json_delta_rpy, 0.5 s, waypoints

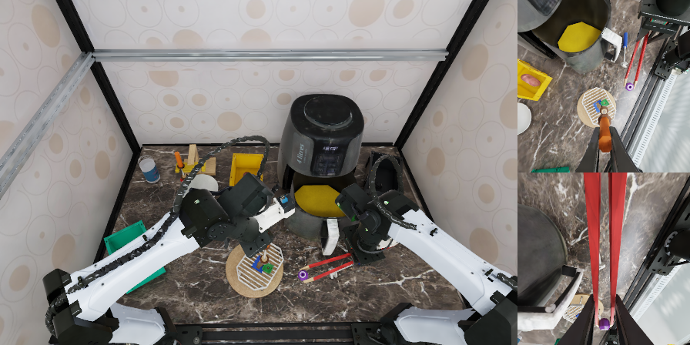R 173 -210 158, 1 -2 -100, -97 -25 -1, 25. L 181 32 268, 23 -46 -86, -89 -45 0, 15. Camera -121 58 884, 63 -2 -78, -2 -100 1

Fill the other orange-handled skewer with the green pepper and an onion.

{"right": {"rotation": {"roll": 0.0, "pitch": 0.1, "yaw": 0.0}, "grip": 0.15}, "left": {"position": {"x": -5.5, "y": 2.7, "z": -10.4}, "rotation": {"roll": -0.3, "pitch": -0.1, "yaw": -0.7}, "grip": 0.00}}
